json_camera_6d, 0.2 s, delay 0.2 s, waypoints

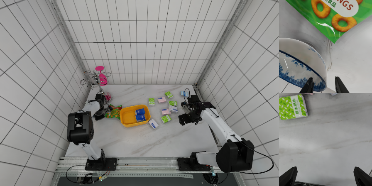R 338 201 807, 1 52 86, 97 -21 12, 93. L -345 196 926, -37 51 78, 48 82 -31, 36. Camera 890, -1 -65 -76
{"right": {"position": [0.338, 0.201, 0.807], "rotation": [-0.243, -0.830, 0.502, 0.970, -0.211, 0.121], "gripper": 0.093}, "left": {"position": [-0.345, 0.196, 0.926], "rotation": [0.796, -0.262, 0.546, 0.482, 0.819, -0.311], "gripper": 0.036}}

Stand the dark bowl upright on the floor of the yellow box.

{"right": {"position": [0.338, 0.202, 0.807], "rotation": [-0.240, -0.828, 0.506, 0.971, -0.212, 0.114], "gripper": 0.093}, "left": {"position": [-0.347, 0.201, 0.934], "rotation": [0.799, -0.262, 0.541, 0.485, 0.813, -0.322], "gripper": 0.035}}
